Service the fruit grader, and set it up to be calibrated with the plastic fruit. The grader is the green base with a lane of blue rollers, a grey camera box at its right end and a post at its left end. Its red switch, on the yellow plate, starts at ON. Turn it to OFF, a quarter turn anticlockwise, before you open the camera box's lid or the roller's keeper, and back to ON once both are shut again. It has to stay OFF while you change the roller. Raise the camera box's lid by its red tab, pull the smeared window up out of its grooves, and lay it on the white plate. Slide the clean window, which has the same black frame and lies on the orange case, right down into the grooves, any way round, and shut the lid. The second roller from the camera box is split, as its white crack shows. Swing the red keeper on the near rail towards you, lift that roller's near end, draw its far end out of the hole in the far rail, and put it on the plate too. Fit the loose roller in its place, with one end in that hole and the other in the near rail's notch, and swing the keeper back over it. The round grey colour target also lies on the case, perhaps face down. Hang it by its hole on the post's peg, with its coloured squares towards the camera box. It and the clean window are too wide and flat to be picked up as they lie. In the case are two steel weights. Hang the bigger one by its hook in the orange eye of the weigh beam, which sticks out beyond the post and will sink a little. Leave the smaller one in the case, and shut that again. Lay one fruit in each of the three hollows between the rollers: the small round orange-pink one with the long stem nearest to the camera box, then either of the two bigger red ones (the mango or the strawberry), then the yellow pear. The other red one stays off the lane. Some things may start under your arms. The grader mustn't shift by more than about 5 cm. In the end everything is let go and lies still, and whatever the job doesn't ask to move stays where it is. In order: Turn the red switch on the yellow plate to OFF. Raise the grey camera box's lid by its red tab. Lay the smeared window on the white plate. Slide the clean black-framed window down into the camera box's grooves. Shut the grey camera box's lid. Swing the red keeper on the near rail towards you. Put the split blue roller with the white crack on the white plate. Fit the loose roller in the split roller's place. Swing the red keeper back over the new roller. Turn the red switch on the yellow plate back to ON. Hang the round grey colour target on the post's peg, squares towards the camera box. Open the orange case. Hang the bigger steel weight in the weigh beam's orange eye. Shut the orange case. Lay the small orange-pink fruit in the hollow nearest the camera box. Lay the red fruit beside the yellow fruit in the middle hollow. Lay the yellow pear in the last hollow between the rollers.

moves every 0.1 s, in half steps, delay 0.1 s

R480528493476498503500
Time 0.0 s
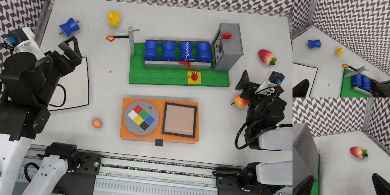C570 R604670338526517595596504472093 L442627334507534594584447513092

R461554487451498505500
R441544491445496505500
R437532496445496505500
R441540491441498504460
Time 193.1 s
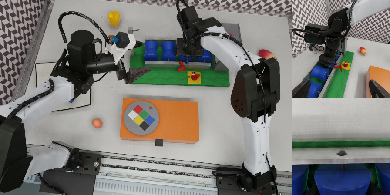C570 R542694371502596528600499499055 L501642336594519527528499404088

R497514495
R497514495
R497514495
R497514495
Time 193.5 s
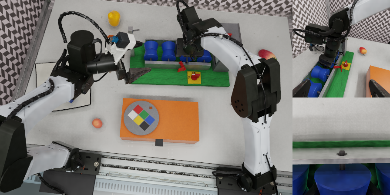C570 R542694371502596529600499499055 L501642336594519527528499404088

R498512493
R498512493
R498512493
R498512493
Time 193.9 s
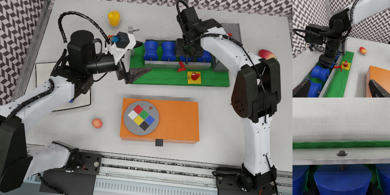C570 R542694371502595530600498499055 L501642336594519527528499404088

R498512493
R498512493
R498510493
R498510493
R500510494
R500510494
R500510494
R500508494
R500508494
R501508496
R501508496
R501508496
R501508496
R501508496
R501508496
R501506496
R501506496
R501506496
R501506496
R501506496
R501506496
R501506496
R501506496
R501504496
R500504497
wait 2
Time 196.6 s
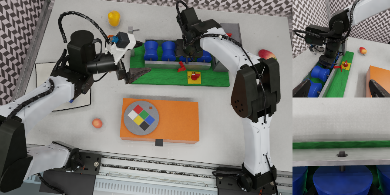C570 R542695371502595530600498499055 L501642336594519527528499404088

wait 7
R500498500
R500498497
R500500497
R500502494
R501502493497500500490
R501502493
R501502493
R500502494
R500500494
R500502494
R500502494
R500500494
R500500494
R500502494
R500502494
R500500494
R501502496
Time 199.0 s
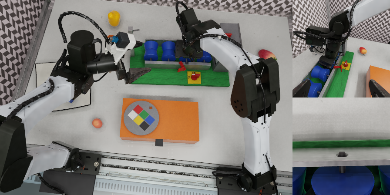C570 R542696370502596529600498499055 L501642336594519527528499404088

R500502494
R500500494
R501500496
R500502494
R501502496
R500500494
R500500494
R500502494
R500500494
R500498494
R500498494
R500498494
R500498494
R500498494
R500498494497500500514
R500498494497500500506
R500498494497500500505
R500512494
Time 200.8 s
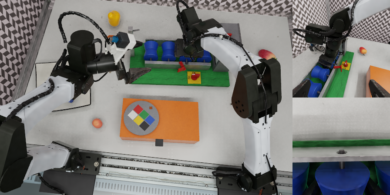C570 R542694370502596529600498499061 L501642336594519527528499404088

R500512497
R500510497
R500510497
R501498493
R504484490496500499500
R505470488494500498500
R505458486494500498500
R507436495
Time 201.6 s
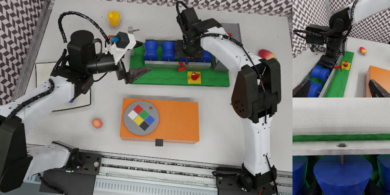C570 R542695366502597523600498500060 L501642336594519527528499404088

R507408519511502499500
R499386531516508503500
R494372543523516507500
R489384530527534515500
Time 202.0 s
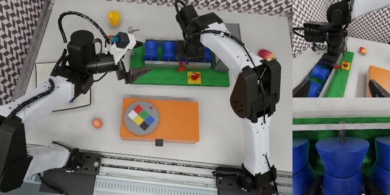C570 R542689363503599516600498499060 L501642336594519527528499404088

R484404510523550523500
R481422486517562526484
R473414479521570531484
R466404481525572535491
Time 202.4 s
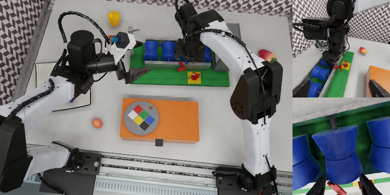C570 R541686357502599511597501477049 L501642336594519527528499404088

R469406484528574535500
R470410501532568533500
R470414511535562533500
R476430519536544526500
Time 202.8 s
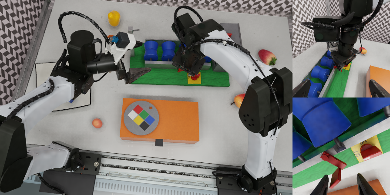C570 R538684344498600506585505448045 L501642336594519527528499404088

R483446522535530520500
R488446538535518515500
R490440547533510513500
R489430562536508513500
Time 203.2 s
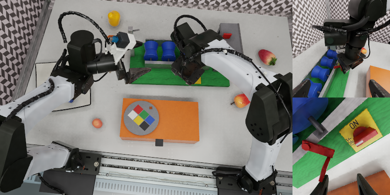C570 R537686337496600506577506436045 L501642336594519527528499404088

R489428565539506513500
R491428562538504512500
R491428562538504512500
R494432556533504511500
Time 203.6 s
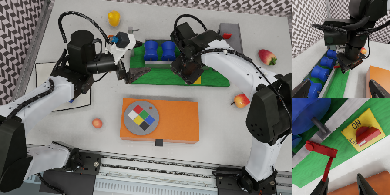C570 R536685339494599509576510436045 L501642336594519527528499404088

R495446546529502507500
R497468534519502503500
R497484524510502501500
R498494514
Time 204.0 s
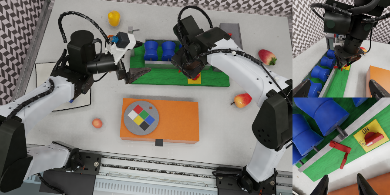C570 R535678344491597520575520437045 L501642336594519527528499404088

R500500506
R502506501
R501508498
R501508498
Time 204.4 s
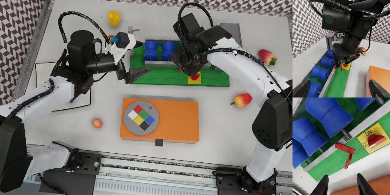C570 R534676346491597523575522437045 L501642336594519527528499404088

R501508498
R501508498
R500508497
R501510496
R501510496
R501508496
R501508496
R501504496
R501502496
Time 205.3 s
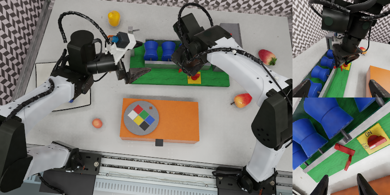C570 R534677346491597522575521437045 L501642336594519527528499404088

R501502496
R501502496
R500502497
hold
R505516504503496500500
R508532512506492500500
R514546512505490497500
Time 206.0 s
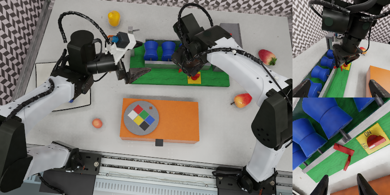C570 R535678345491597522575521437045 L501642336594519527528499404088

R515550510505490497500
R505532512507492498500
R499518510506492500500
R497504513507494501500
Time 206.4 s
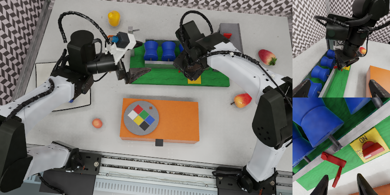C570 R538685345493598521576519438045 L501642336594519527528499404088

R498502511506494500500
R498502509506496500500
R499502507
R510504504505484497500
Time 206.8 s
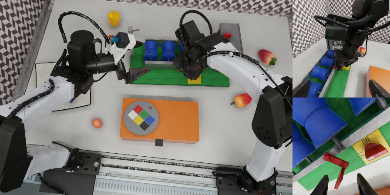C570 R537685346492597522577520440045 L501642336594519527528499404088

R521502500505472494500
R532498496505462491500
R534488498508458491500
R530478502511450491500
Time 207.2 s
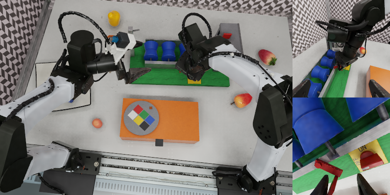C570 R541688346493598521584517449045 L501642336594519527528499404088

R531474504509446489500
R538476512509446487500
R541480514506448487500
R536480513506452487500
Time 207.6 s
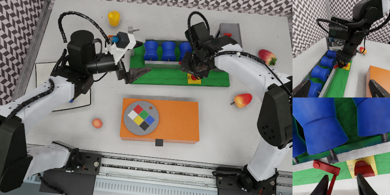C570 R544688348491597523595515472045 L501642336594519527528499404088

R525480511505456488500
R519482509504462490500
R521482510502468491500
R519486506500480494500
